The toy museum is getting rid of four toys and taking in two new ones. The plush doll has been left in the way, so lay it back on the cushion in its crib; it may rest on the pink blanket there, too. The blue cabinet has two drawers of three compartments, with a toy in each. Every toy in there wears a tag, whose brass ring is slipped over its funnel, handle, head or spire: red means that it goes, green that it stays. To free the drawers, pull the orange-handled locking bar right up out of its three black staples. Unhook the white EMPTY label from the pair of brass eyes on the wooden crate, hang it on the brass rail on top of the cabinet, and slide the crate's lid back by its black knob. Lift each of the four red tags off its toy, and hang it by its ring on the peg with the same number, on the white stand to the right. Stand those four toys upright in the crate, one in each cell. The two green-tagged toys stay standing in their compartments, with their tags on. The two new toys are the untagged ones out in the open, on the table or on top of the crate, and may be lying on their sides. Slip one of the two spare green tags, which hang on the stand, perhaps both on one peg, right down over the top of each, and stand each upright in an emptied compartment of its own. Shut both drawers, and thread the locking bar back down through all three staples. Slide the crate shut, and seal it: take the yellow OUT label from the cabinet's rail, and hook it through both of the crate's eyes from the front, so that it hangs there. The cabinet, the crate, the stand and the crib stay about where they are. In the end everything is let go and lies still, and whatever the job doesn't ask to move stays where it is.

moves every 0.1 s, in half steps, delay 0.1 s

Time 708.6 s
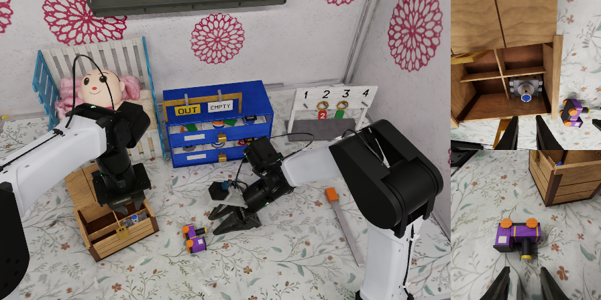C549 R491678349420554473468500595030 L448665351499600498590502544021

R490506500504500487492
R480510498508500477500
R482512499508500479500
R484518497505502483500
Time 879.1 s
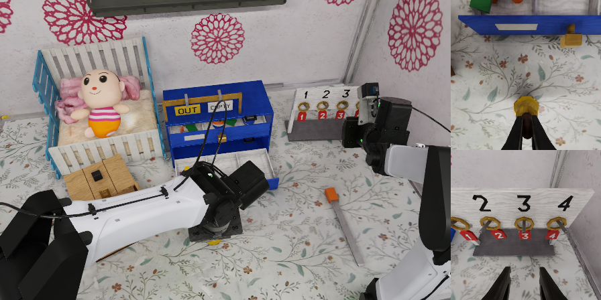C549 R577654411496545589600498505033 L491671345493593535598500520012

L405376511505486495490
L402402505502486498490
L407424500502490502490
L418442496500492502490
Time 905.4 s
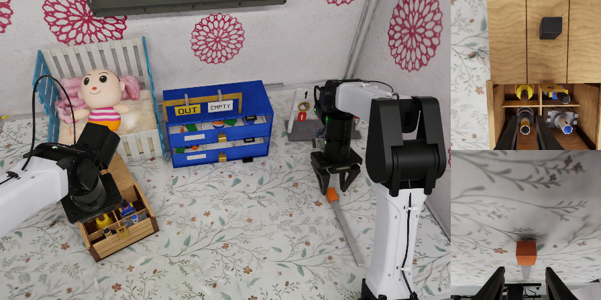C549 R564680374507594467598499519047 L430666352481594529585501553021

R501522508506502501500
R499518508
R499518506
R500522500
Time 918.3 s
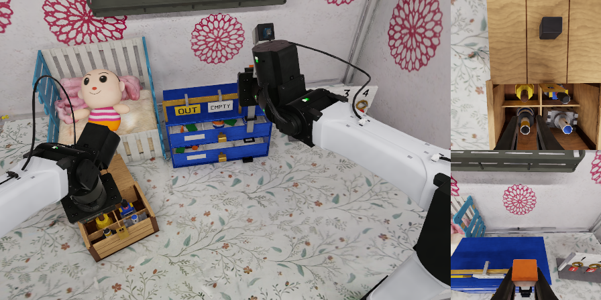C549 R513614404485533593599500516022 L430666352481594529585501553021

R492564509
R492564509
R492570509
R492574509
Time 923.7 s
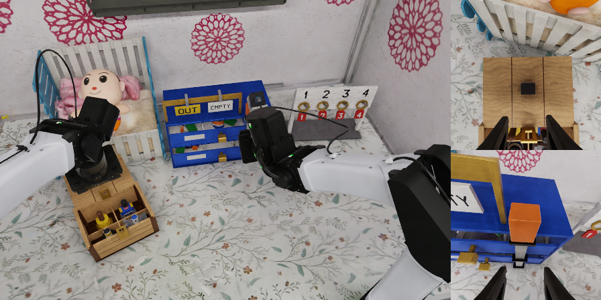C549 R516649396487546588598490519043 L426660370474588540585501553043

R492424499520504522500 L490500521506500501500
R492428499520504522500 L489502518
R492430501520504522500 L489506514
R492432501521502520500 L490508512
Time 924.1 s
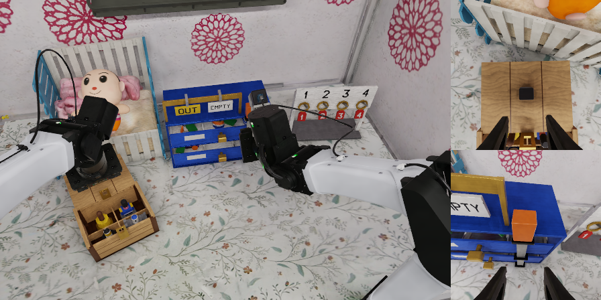C549 R516646395486544589598491519043 L425660371474587541585501553043

R491436503521504520500 L492508513504498501500
R493440505519504518500 L492506513
R491444506519504518500 L492506511
R493444507519504518500 L492506509
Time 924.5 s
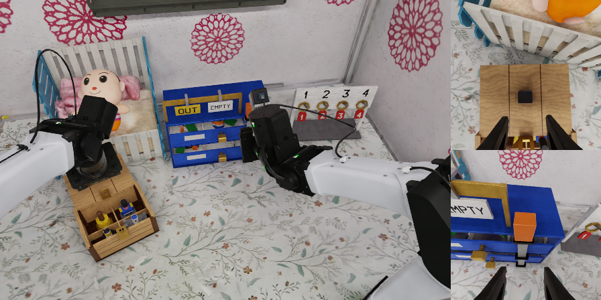C549 R516645394486544589598492520043 L425661372474587542585500553043

R493442507519504518500 L492504509
R493442507519504518500 L492502509
R492446509519504518500 L493502507
R492456511516502515500 L495502505
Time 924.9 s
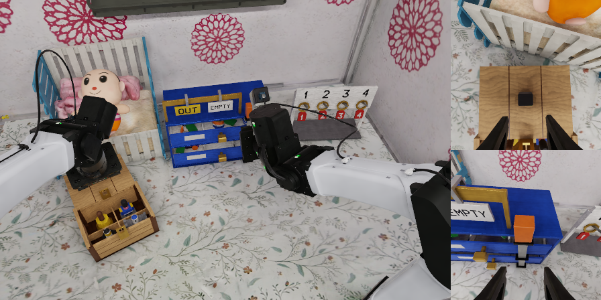C549 R516642394486542590598493519043 L425661373474587542585500553043

R494470509512502512500 L497500504
R495480507509500508500
R497486504505500505500
R498492502
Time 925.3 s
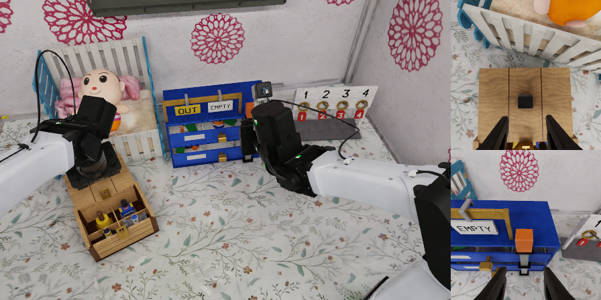C549 R515638395485536592598498517043 L424661373474587542585499553043

hold
hold
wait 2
L497510506502500500500
L494518511
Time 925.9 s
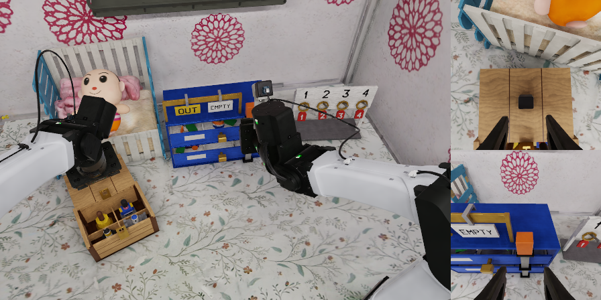C549 R515638395484535592599498517043 L424661373473586543585500553043

L494522513
L494522511
L496518509
L499516508
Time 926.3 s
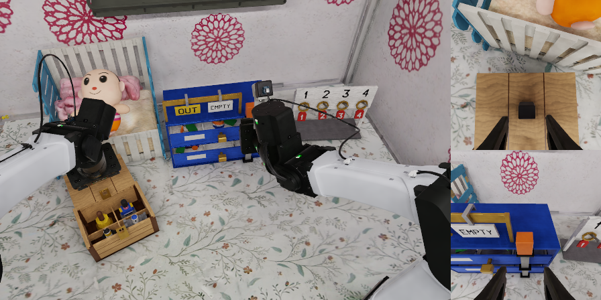C549 R515638395484535592599498517043 L423664375473586543584500554043

L497516506
L497518506
L497516504
L499512504
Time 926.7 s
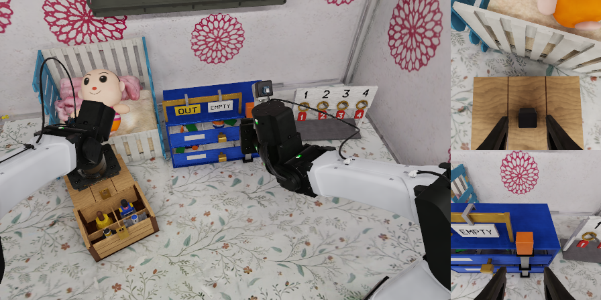C549 R515638395484535592599498517043 L422666376473586543584500554043

L502508500
L504506501
L504506499
L504506499
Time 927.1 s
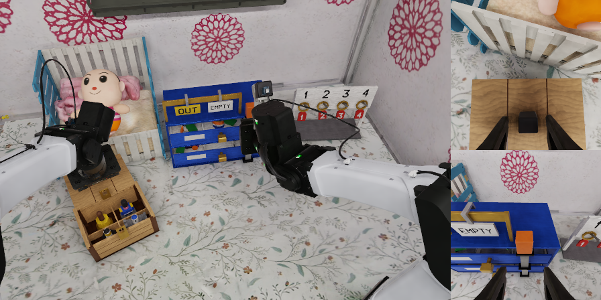C549 R515638395485535592599498517043 L422667377472586543584500554043

L505506497
L505504497
L504504499
L504502501
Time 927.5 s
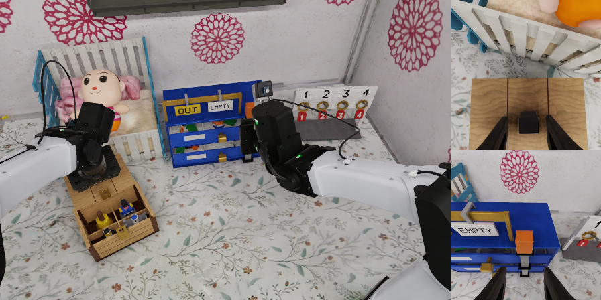C549 R515638395485535592599498517043 L422667376472586543584500554043

L504500501
L504500499
hold
L502500498500500500467
L502500498500500500467
L502500500500500500482
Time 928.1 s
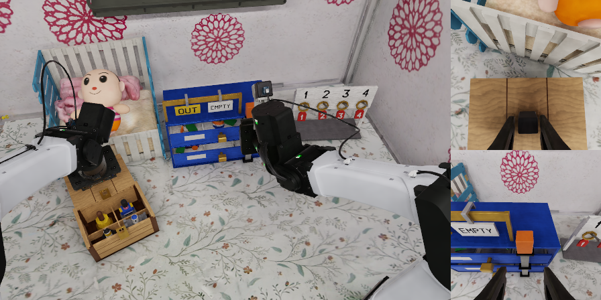C549 R515638395484535592598498517043 L422668377473586543584499554020

L500500498500500500491
L500500500500500500491
L500500498500500500491
L502486498504498501490
L502474498508496503490
L514474480508496501490
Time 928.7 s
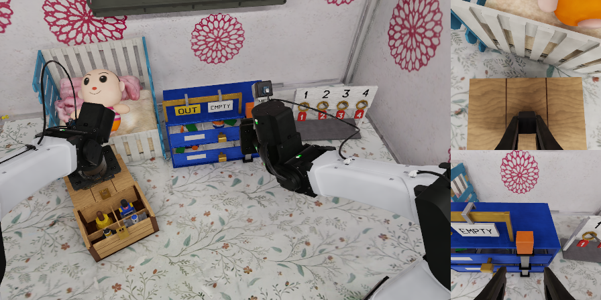C549 R515638395484535592598498517043 L422668377473586543584500554020

L525476462508496501490
L532480443506496501490
L531482439504496503490
L531482440504496503490
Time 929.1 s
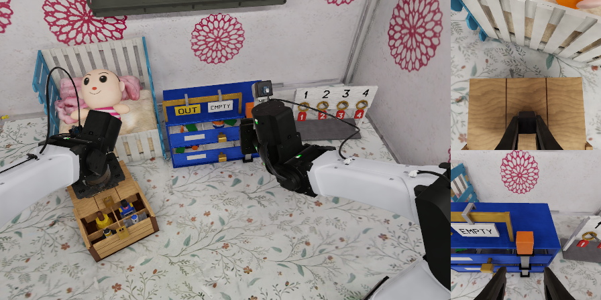C549 R515638395484535592598498517043 L426667370473586543584500554020

L529482442504496503490
L517482460504496503490
L516484464
L514484466502496500490
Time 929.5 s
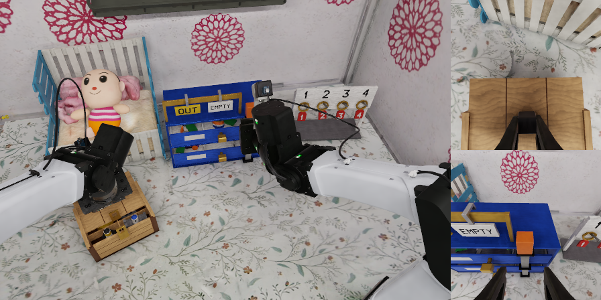C549 R515638395484535592598498517043 L431667362473586543584500554020

L517486462
L513484470
L511488473
L510490477
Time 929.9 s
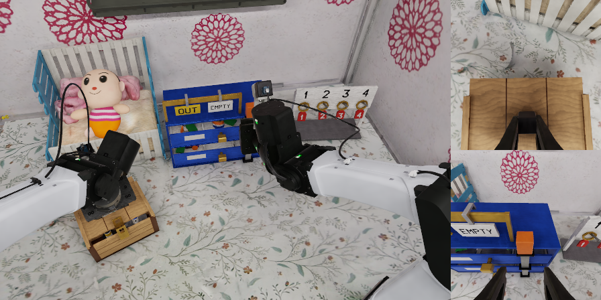C549 R515638395484535592598498517043 L433667358472586543584500554020

L512492478500500500490
L512496480
L512498480
L514500478
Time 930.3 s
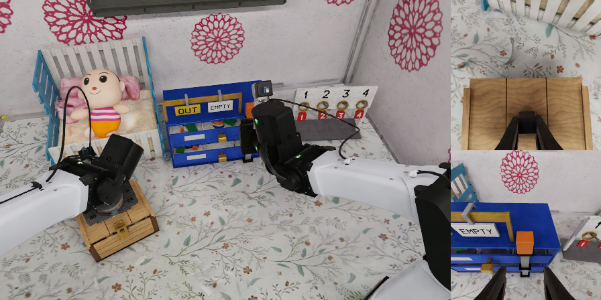C549 R515638395484535592598498517043 L434667356472586543584500554020

L511500482
L508500487
L506500491
L505500493
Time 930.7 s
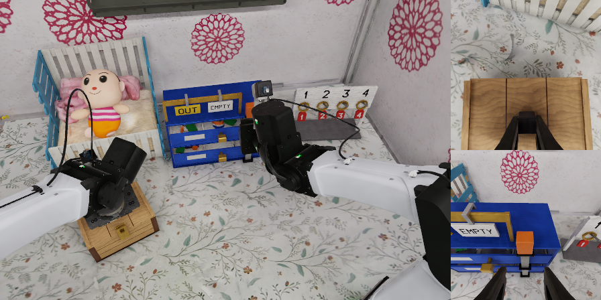C549 R515638395484535592598498517043 L435667354472586543584500554020

L505500493
L505500493
L505500495
L503500494
L503500494
L503500496
R471496501502500500526 L503500496500502498516
R441492500504502503526 L503500496500502498516
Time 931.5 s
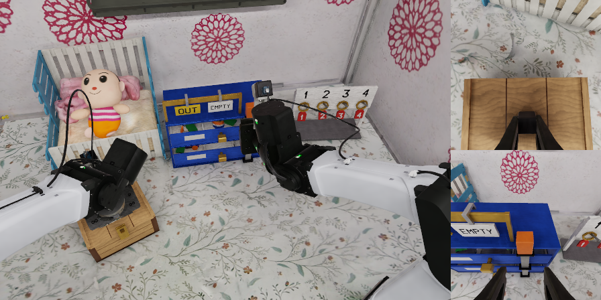C549 R514637395484535592598498518049 L436667354472586543584500554021

R425494499504502501514 L503498496500500498513
R423514497 L513464498505500497500
R432528496499508496500 L521434496507502495500
R444528494499510496500 L523422496507502495500
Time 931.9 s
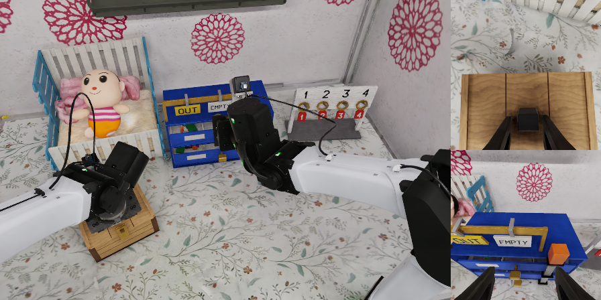C549 R501633394480531593598500521068 L437668353473586542585501553035

R442528494499510496500 L492428488509508495500
R438524493498512498500 L456452474507512497500
R444526494499510496500 L445474466502516500500
R446530493499510496500 L430486469501512504500
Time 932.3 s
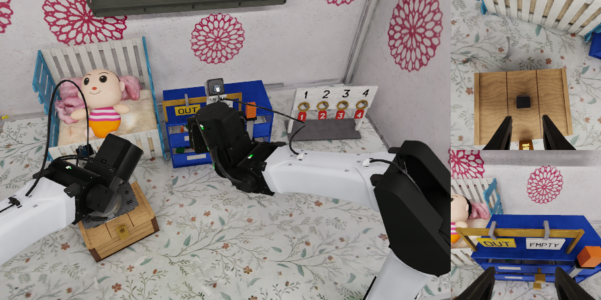C549 R486631391479528594598502521068 L435658349478585548587495549035

R458534495497510493500 L436490481501512508500
R460532497497508493500 L438492485501510508500
R466532496497508493500 L447488491503508509500
R476534498497508493500 L458488495505508507500
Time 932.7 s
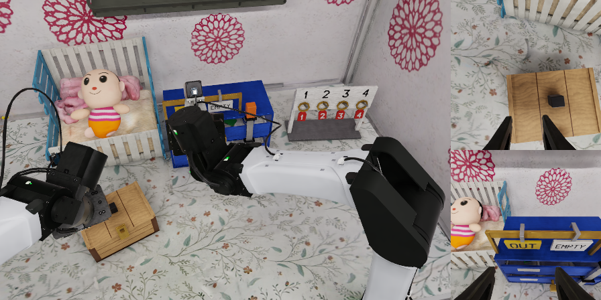C549 R479631390479527594598502521068 L426658345476585548588498547035

R490538510497508491500 L474490499503506505500
R500542520495506491500 L485492503504506503500
R508542526495506491500 L495492507
R508540526495506491500 L495492507
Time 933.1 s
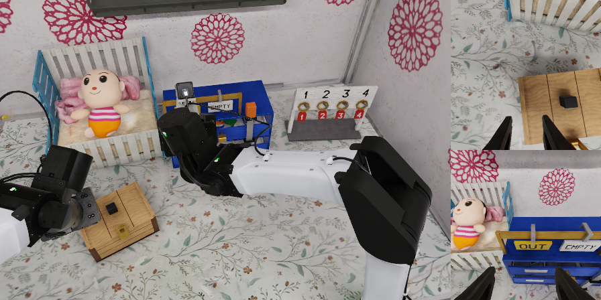C549 R476632390480527594598502520068 L422658344476584549589500545035

R509538528497504491500 L495492505
R508538526497504491500 L495492505
R510538524497504491500 L495492505
R510536522497504493500 L497494504
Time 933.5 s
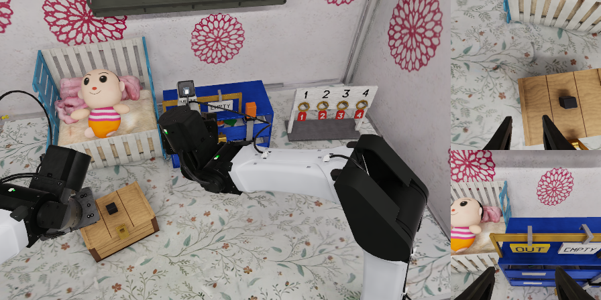C549 R477633392482527594598501519068 L422657345476583550590499544035

R509534520497504493500 L498498502
R505532517497504493500
R504532513497502493500
R502532513497502493500
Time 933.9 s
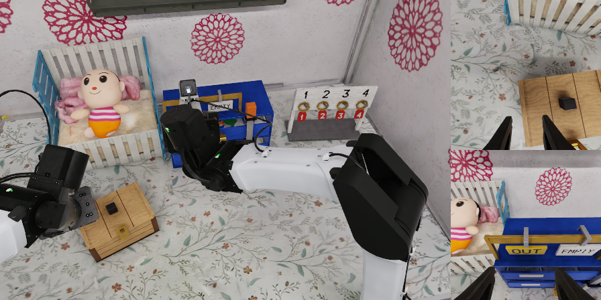C549 R478633393482527595598501518068 L422656345476583550590499544035

R502532513497502493500
R502532513497502493500
R502530511497502493500
R503516507
R502504502
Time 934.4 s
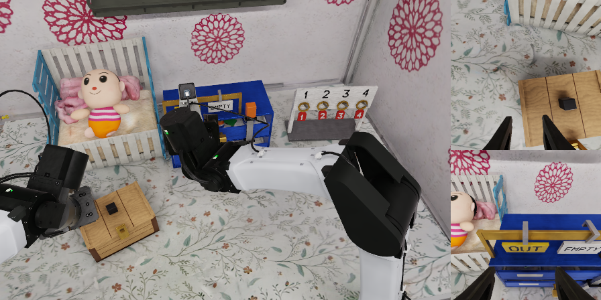C549 R478637394484529594598499517068 L422656345476583550590499544035

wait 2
R498502512
R496506522502500502500
R495508528
R493510525
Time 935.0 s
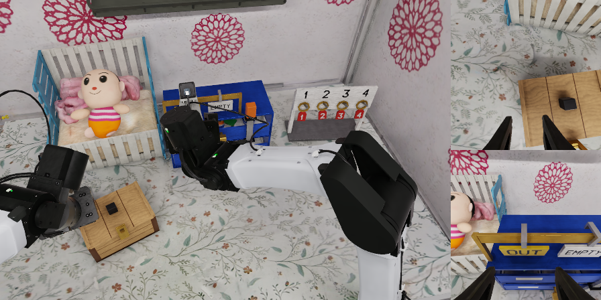C549 R478637397484528595599499517068 L422657345476583550590499544035

R493506519
R491502517502498502500
R491502515
R493504517
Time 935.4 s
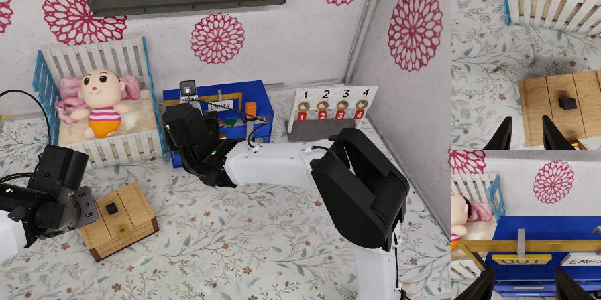C549 R477638400484528595599499516068 L422657345476583550590499544035

R493504515
R494502511
R495500505
R496500501
